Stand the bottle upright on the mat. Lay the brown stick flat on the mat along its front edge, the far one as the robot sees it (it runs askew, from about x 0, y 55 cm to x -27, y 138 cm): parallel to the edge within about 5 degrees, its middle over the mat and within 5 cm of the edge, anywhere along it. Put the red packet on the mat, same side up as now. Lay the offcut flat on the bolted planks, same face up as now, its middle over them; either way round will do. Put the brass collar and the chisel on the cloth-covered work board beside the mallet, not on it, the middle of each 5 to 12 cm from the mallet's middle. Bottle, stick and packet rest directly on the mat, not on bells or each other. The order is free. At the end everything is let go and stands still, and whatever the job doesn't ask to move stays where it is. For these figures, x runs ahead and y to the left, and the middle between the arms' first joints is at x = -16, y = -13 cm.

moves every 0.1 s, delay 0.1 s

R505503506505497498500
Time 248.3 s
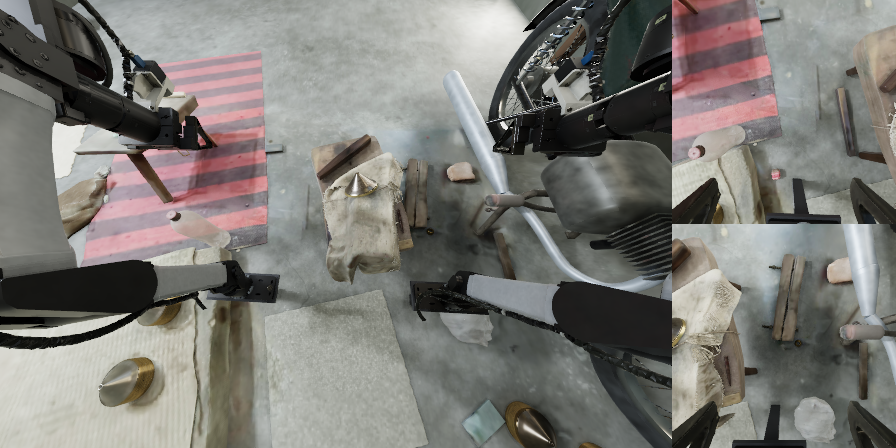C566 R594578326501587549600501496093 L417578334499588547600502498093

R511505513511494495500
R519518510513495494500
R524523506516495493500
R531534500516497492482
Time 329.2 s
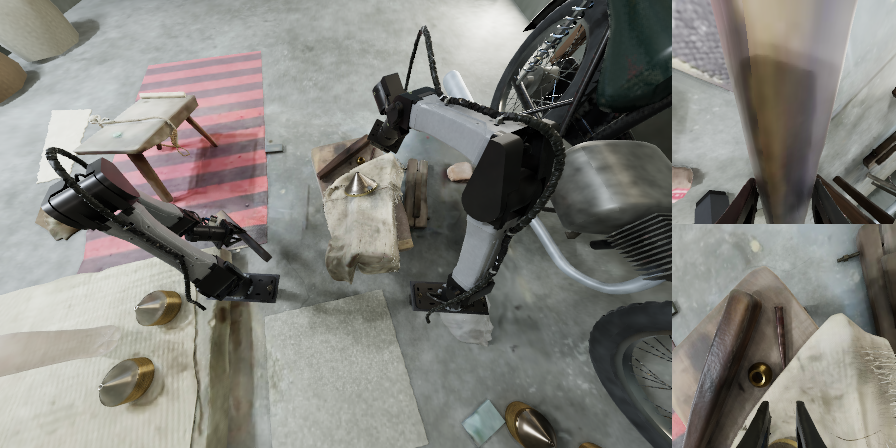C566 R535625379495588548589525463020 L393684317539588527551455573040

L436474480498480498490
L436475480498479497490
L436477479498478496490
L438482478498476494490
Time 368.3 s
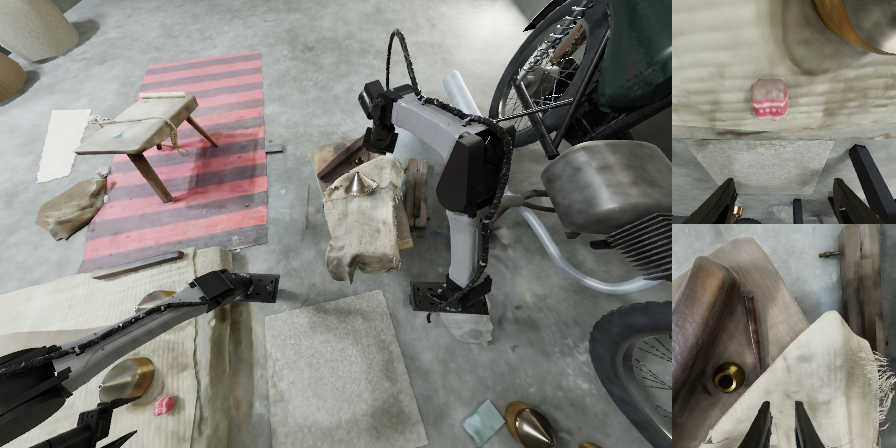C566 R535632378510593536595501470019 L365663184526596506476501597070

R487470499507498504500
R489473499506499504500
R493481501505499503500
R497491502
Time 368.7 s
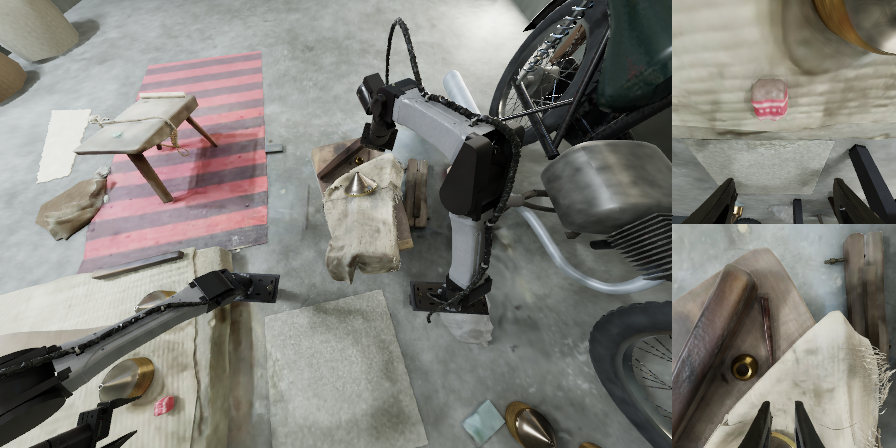C566 R532624377507591541596505473019 L365663184526596506476501597070

R499499503
R499502503
R499502503
R499502502
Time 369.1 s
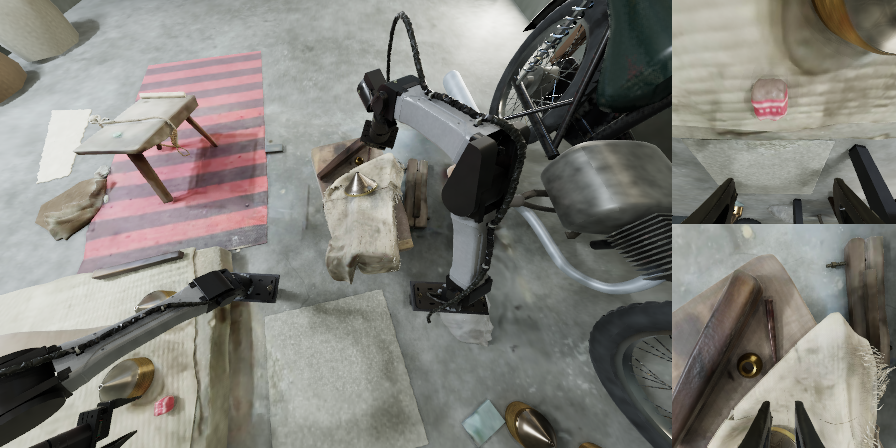C566 R532624377506591542596506473019 L365663184526596506476501597070

R499502502
R500502501
R500502500
R500502500
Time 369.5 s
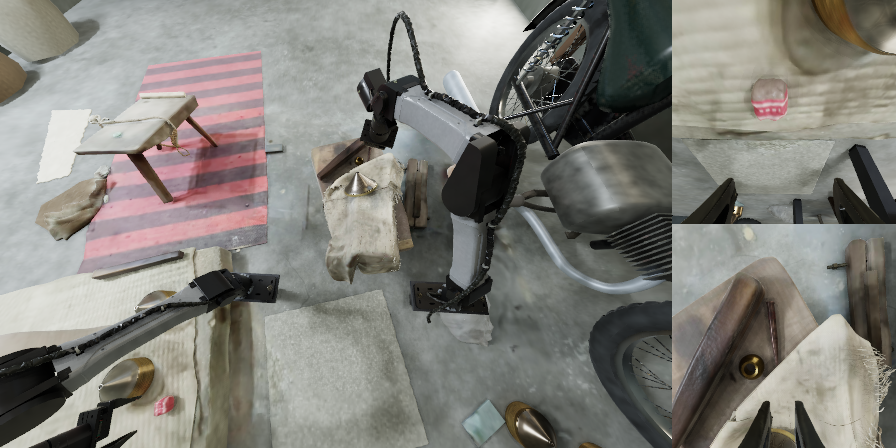C566 R532623378506590542596507473019 L365663184526596506476501597070

R500503500
R500503500
R500502500
R500503500
R500503500
R500502500
R500502500
R500502500
R500502500
R500502500
R500502500
R500502500
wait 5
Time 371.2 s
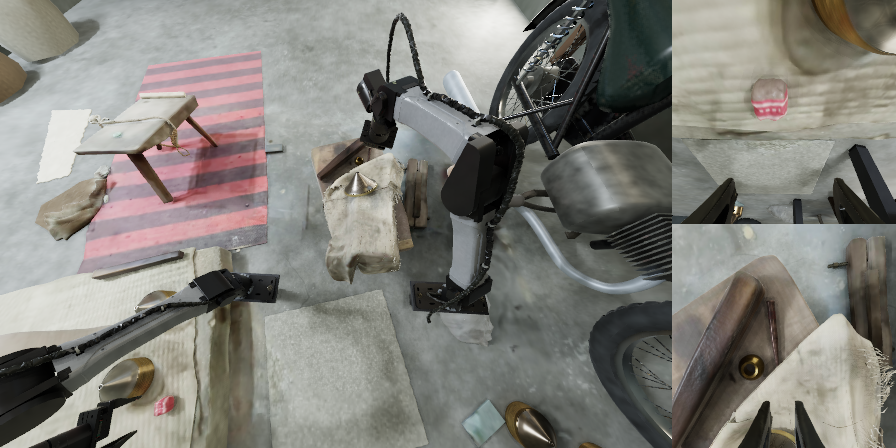C566 R532624378506591542596507473019 L365663184526596506476501597070

hold
hold
hold
hold
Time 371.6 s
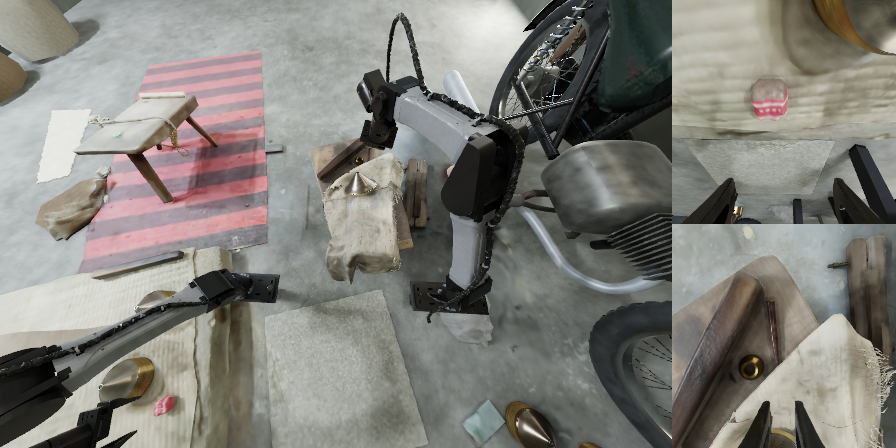C566 R532624378506591542596507473019 L365663184526596506476501597070

done
